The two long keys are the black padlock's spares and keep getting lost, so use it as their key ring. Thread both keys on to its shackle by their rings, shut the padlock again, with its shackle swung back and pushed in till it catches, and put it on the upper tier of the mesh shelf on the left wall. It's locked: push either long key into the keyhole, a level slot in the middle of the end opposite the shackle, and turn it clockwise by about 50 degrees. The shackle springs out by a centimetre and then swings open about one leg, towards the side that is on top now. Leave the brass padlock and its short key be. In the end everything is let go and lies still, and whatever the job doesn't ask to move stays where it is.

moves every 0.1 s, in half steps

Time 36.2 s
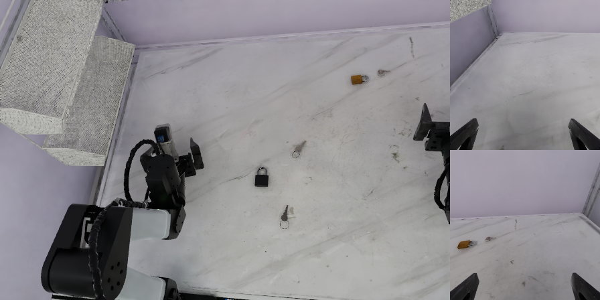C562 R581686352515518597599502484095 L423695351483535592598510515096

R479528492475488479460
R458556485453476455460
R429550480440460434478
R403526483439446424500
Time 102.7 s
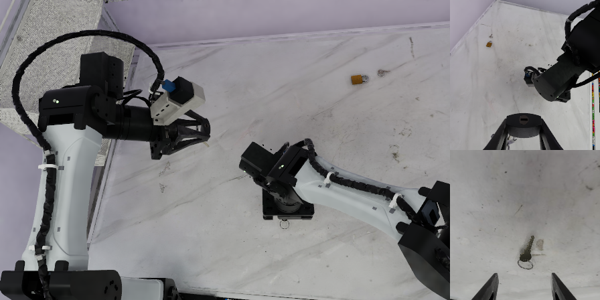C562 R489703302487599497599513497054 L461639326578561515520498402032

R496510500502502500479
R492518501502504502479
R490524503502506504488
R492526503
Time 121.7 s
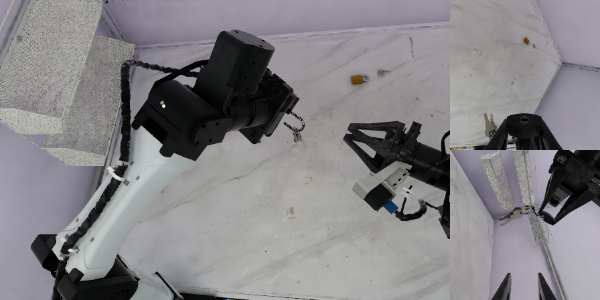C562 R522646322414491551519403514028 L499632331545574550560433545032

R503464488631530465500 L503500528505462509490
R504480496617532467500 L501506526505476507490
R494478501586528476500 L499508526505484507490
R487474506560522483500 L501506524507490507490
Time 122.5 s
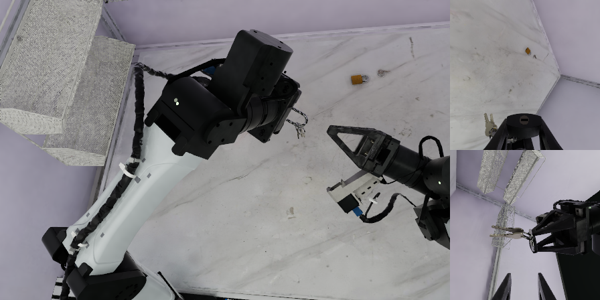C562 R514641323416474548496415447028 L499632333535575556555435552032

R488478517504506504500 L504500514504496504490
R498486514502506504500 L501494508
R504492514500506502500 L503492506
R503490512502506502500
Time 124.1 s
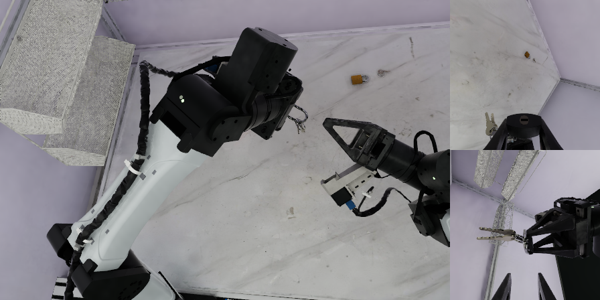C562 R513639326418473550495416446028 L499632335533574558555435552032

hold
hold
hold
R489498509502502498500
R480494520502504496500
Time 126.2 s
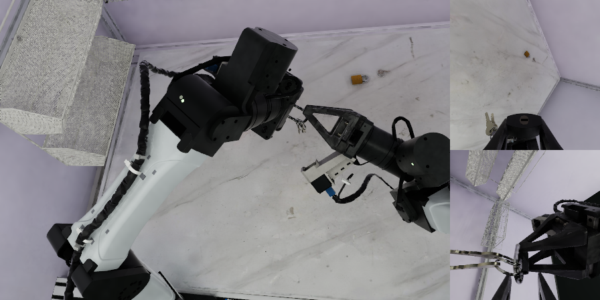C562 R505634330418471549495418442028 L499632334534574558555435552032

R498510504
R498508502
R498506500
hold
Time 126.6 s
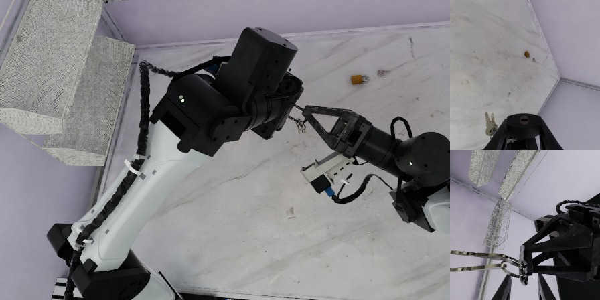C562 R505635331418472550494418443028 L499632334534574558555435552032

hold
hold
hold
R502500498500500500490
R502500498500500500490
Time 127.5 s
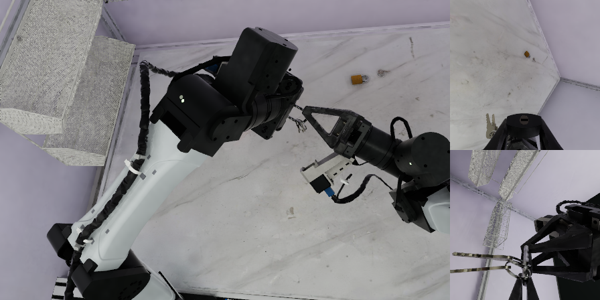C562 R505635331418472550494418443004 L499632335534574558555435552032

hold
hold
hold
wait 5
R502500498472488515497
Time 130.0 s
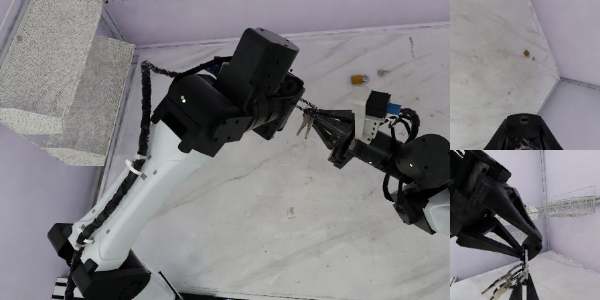C562 R503636327417474549545519587004 L500632334534574558555434552032

R500496502410468555497
R502496502417470550497
R502496502423472545497
R502496502438478537497
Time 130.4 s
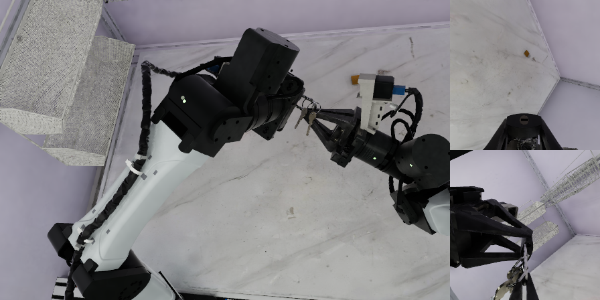C562 R504635327417473548526559577004 L500632334534574558555435552032

R502496504451484530497
R502496504468490520497
R502494504481494512497
R502496504489498507497
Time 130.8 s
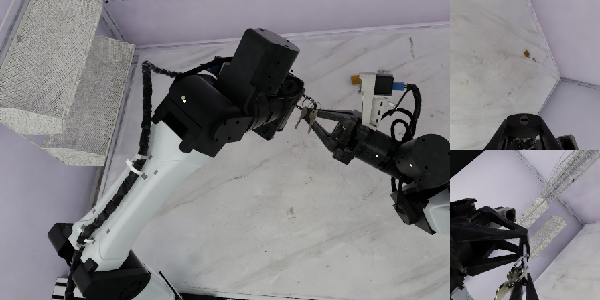C562 R504635327416473548517571569004 L500632334534574558555435552032

R502494504493498505497
R502494504493498505497
R502494504493498505497
R502494504494498505497
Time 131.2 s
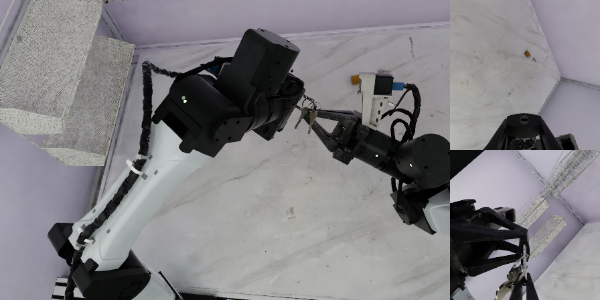C562 R504635327416474548516572568004 L500632334534574558555435552032

R502494502496500504497
R500494502
R500494502
R502494502
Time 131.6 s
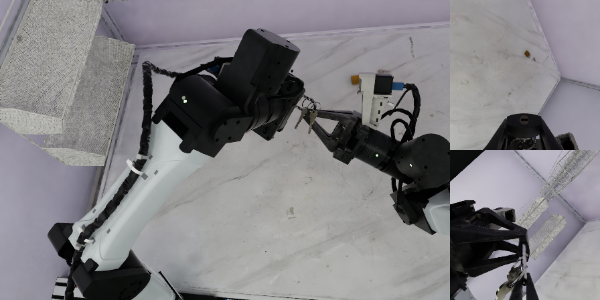C562 R504635327416474548515573567004 L500632334533574558555435552032

R502494502
R500494502
R500494502 L502498496
R500496504 L505500493498502498490
R497494506 L505500493
R493494507 L507500493498504496490
R489490509504502500497 L511502491496504496490
R487490510 L515504488495506494490
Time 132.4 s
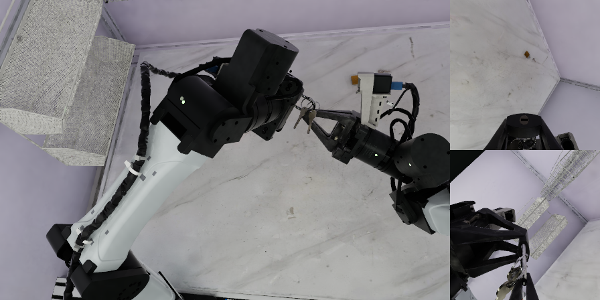C562 R503634327416473548515573567004 L499632334533574559555434552032

R487490510 L521508486493508495490
R487492510506502499497 L526514483489510495490
R489494511506504497497 L528516485489512495490
R491494511508504497497 L528516485489510495490
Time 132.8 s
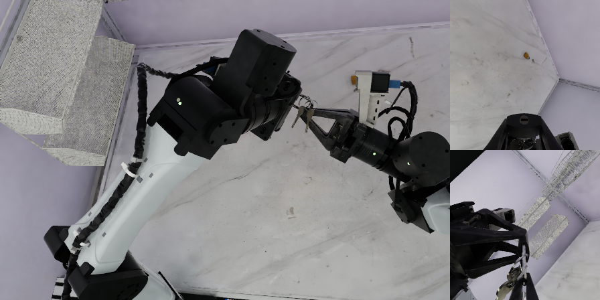C562 R502633327416473547514573567004 L499631334533573559555434552032

R491496509508504497497 L528516485491510495490
R493496509510504497497 L527516487492510497490
R493496509510504497497 L529516487492510497490
R493496509510504497497 L528516485489510495490
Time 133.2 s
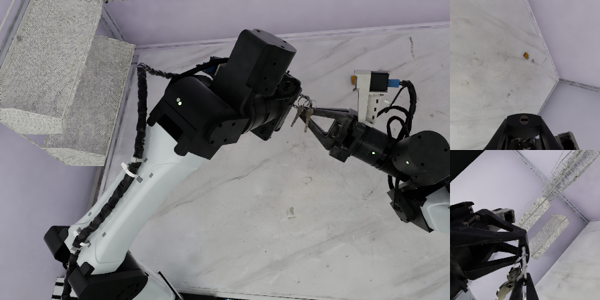C562 R502633327416473547514573567004 L499631334533573559554434552032

R495496509508504497497 L527516487492510497490
R499498506508504497497 L527516487492510497490
R498500504508504497497 L526516485490510497490
R500500502506504497497 L524518485490510497490
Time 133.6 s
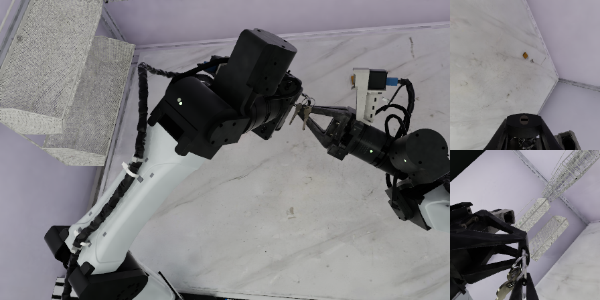C562 R501633328416473547515572567004 L499631334533573560555433551032

R500500500506502497497 L522516485490508497490
L515512486492506497490
L515510486492506497490
L515510486492506497490
L515510486492506497490
L515510486492508497490
L515510486492508497490
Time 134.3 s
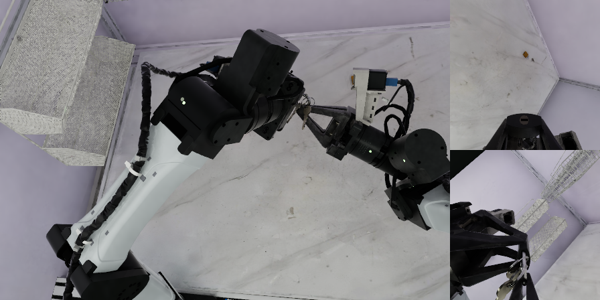C562 R501633328417473548516572568004 L500632334534573559555434551032

L515510486492506497490
L515510486492506497490
L515510486492506497490
L515510486492506497490
R500498498500498502497 L515510486492506497490
R500498498498498502497 L515510486492506497490
R500498498496498502497 L513510486492506497490
R500498498496498504497 L513510488492506499490
L507510491494504499490
R502500498 L504508496496502500490
R502500498 L498506498496500500490
R502502500 L494504501498498502490
L492504503
R504504500496498502497 L489500505500496502490
R506504499 L485498508500494502490
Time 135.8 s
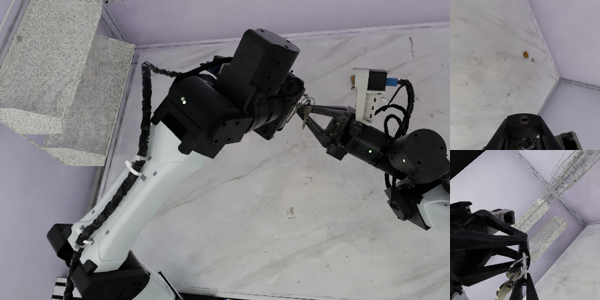C562 R501633328417473548516571568004 L500632335533574559555434551032

R504504500 L485498508500494502490
R504504498 L485498508500494502490
R502504498 L485498508
R504504498 L485498508
R502504498 L485498508
R502504498 L485498506
R502502496 L487496506
R502500496 L487496506
L489494505
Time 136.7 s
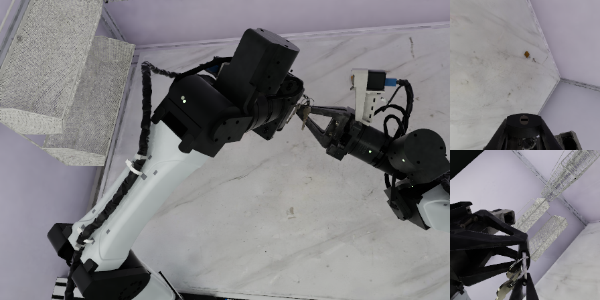C562 R501634328416473548515572568004 L500632334533574558555435552032

L489494507
L489496507
L489496507504496504490
L493496505
L493496505
L491496505
L491496505
L493496505
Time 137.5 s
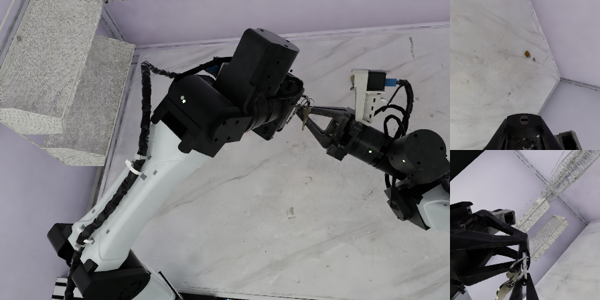C562 R501634328416473547515572567004 L500632334533574558555435552032

L494496505
L494496505
L494496505
L493496505
L494496505
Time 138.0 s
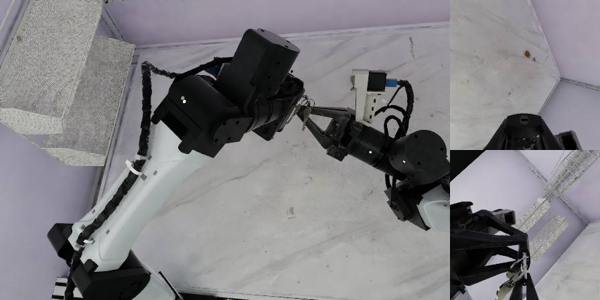C562 R501634328416473547515572568004 L500632334533574558555435552032

R502502502500502498517 L494496505
R502500500500502500517 L494496505
R500502500498502498513 L494496505
R496502498 L500496504
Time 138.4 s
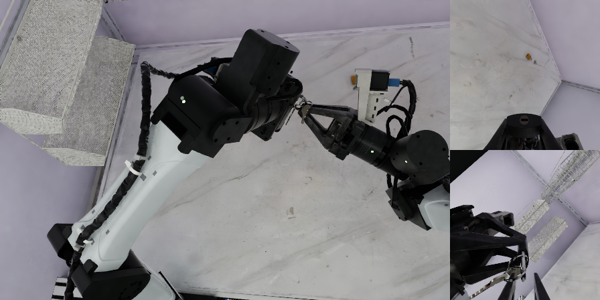C562 R502633328417472548515572567019 L498632334531575559555436553032

R494502497 L504496502
R496504498 L504496502
R496506500 L504496502
R496506500 L504496502
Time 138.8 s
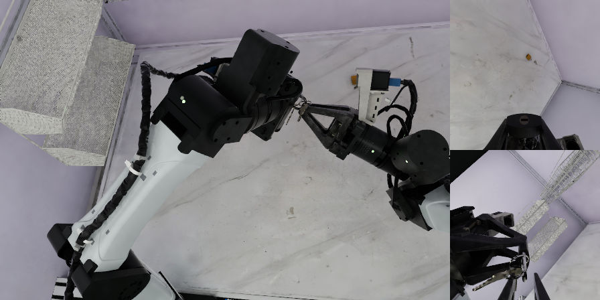C562 R502633328417473549516573567019 L498632334531575559555436553032

R496504500 L504496502
L504496502
L504498502
L504498500
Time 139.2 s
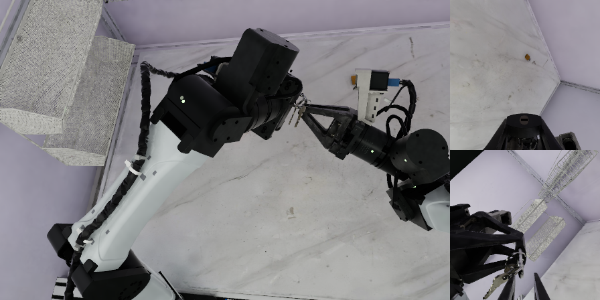C562 R502634329417474549516573566019 L499632335531574560555435552032

R498496498
R498496498
R498496498
hold
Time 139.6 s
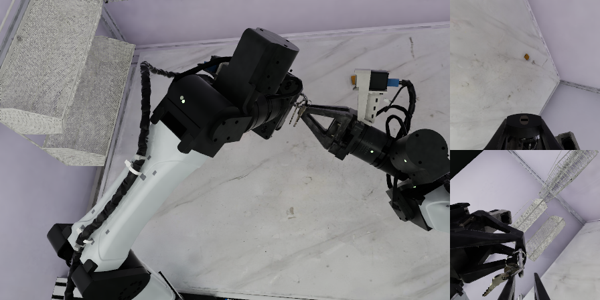C562 R502634329417474549516573566019 L499632335531574560555435552032

hold
hold
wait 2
R507496491502498502500
R514496484504496504500
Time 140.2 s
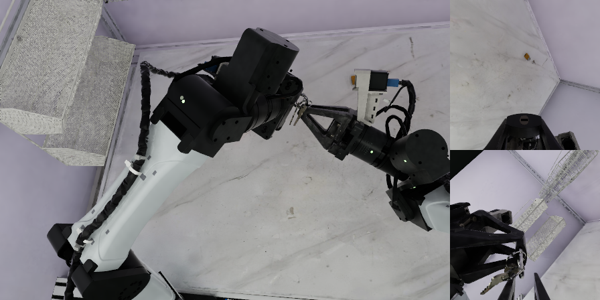C562 R502634328417474549516573566019 L499632335532574559555435552032

R528502477504496504500
R539512469
R544512465502494502500 L500504498498502500490
R546512465500492502500 L499506494498504502490
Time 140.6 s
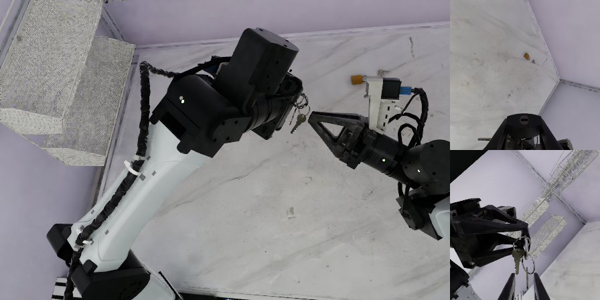C562 R507635324416473548515572568019 L499632335532574559555434552032

R556512461500492502500 L485500494496506502490
R564516459498490500500 L469494493496506504490
R578514457496492500500 L446476506503506506490
R586510456496494500500 L431462514509508509490
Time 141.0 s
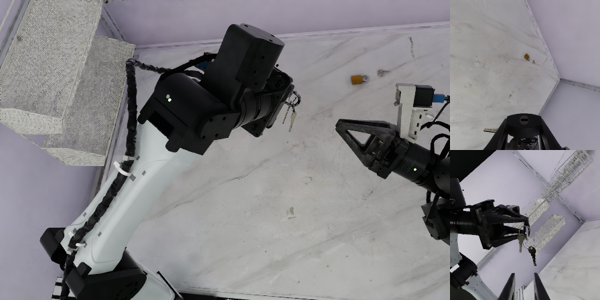C562 R518635319417472547515571568019 L494629336533574559556434550032

R576510463496496500500 L400444519529516523490
R565514472496498498500 L377430520544522537490
R537518486494496499500 L359424518554524550490
R517522494492496499500 L356424524557524560490
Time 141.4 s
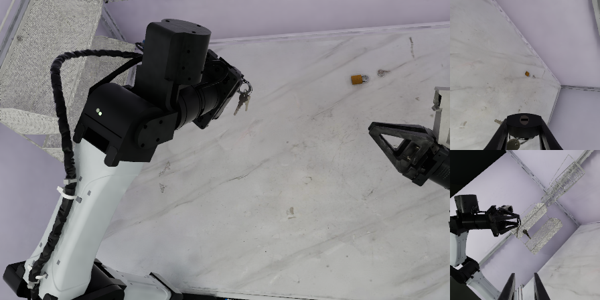C562 R529634316418471549516570570019 L474618338528565571569435533032

R504522498492496499500 L359428534556520570490
R502524500490498499500 L362434542555518576490
R502524500490498499500 L362434544550514583490
R502524500490498501500 L362430544548510587490
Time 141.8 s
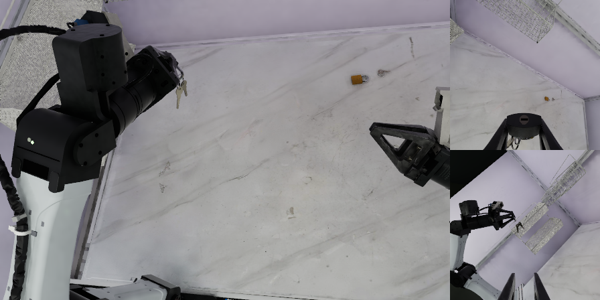C562 R529634315417471548516570570019 L448608343512551585589456514032

R502524502490498501500 L366424543544506590490
R502520502492498501500 L370422541540504590490
R502514504 L382440538530504583490
R500510502 L395458536521506576490
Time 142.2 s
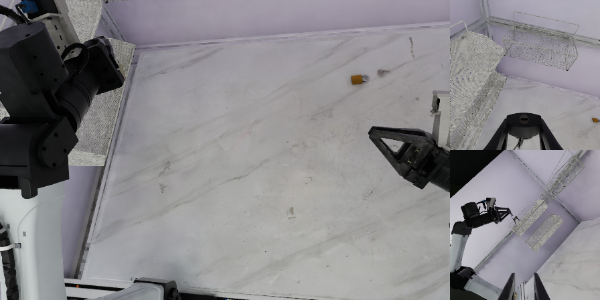C562 R529636315417472548515572568019 L427599346493538592599489512032

R500506502 L405474533510512553490
L407478533504516534490
L403480535502516522490
L408484541502518516490
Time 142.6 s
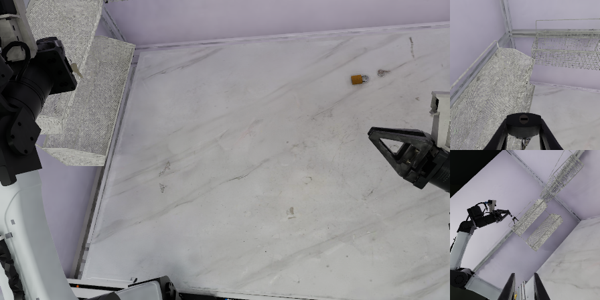C562 R529637315417472548514573567019 L404596348483535592598512514032

L410496540499518512490
L408498539499516510490
L417496534501510508490
L427494528501506506490
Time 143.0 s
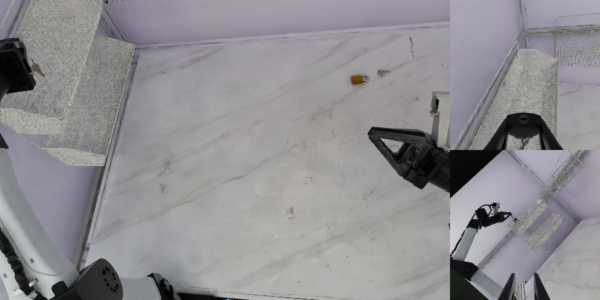C562 R529637315417472548514573567019 L386596352481536592598517513032

L462494522500508504490
L486494518502508502490
L504498514502508500490
L504500514502506500490
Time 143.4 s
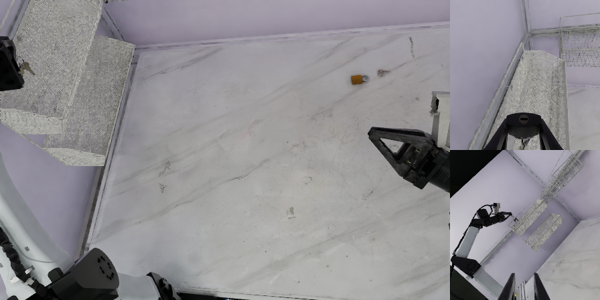C562 R529637315417472548514573567019 L383595353482535592598518512032

L501500512
L501500512
L499500512
L497500510
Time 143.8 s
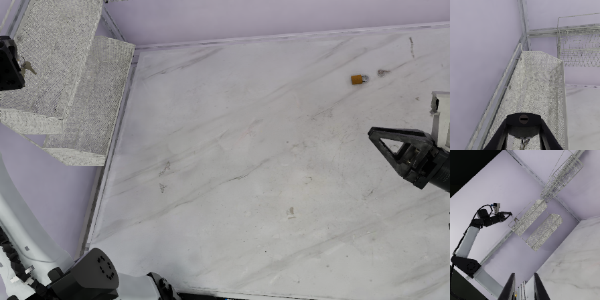C562 R529637315417472548514573567019 L383596353483535592598518511032

L497500510
L497496506
L498494504
L500492502
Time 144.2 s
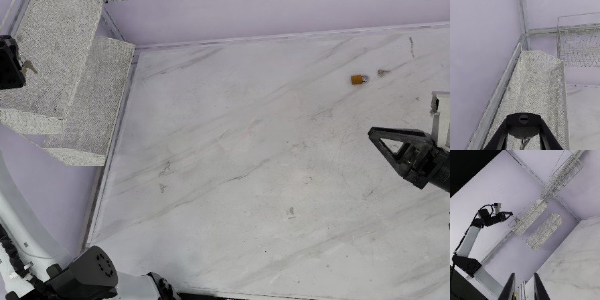C562 R529637315417472548514573567019 L383596354484535592598518510032

L500494500
hold
hold
hold
L498522498487504506490
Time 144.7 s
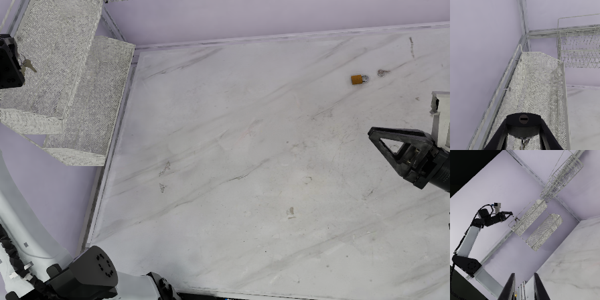C562 R529637315417472548514573567019 L383595354484534593598518510032

L494546499473508513490
L484570504462512516490
L479592508452512518490
L477598509452512520490
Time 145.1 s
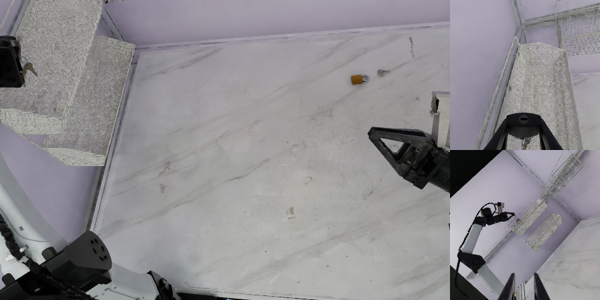C562 R529637315417472548514573567019 L381601358486544589596528501032

L478594502456512521490
L487590491458512521490
L495582489462514520490
L499578488461510514490
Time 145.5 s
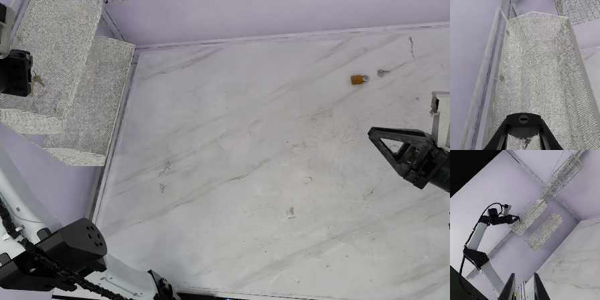C562 R529637315417472548514573567019 L378611359487556582592537490032

L501582490463506508490
L502580500464504500490
L502572504468500498490
L500554498473498497490
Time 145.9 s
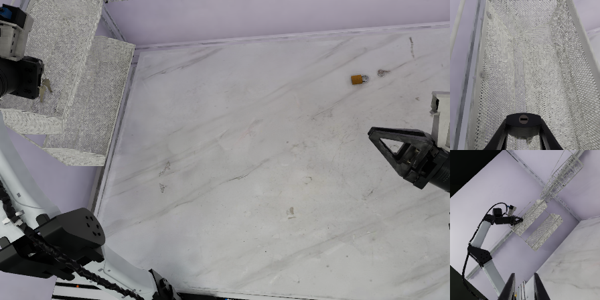C562 R529637315417472548514573567019 L378618361488564576591538483032

L501546494479498496490
L503544488482498498490
L503544488481498496490
L503550488479496496490
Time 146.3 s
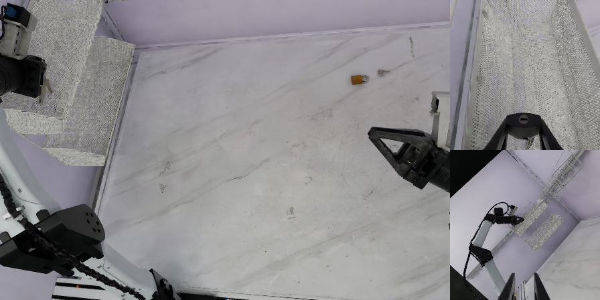C562 R529637315417472548514573567019 L378620363487565575590539481032

L503556488479496494490
L503562488477496495490
L502562486477496493490
L504568479475496491490
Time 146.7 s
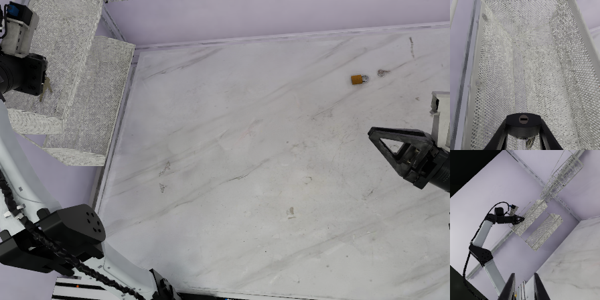C562 R529637315417472548514573567019 L378620364487564576590540481032

L505574477471496489490
L505574475471496489490
L505554477477496493490
L506544481481498494490
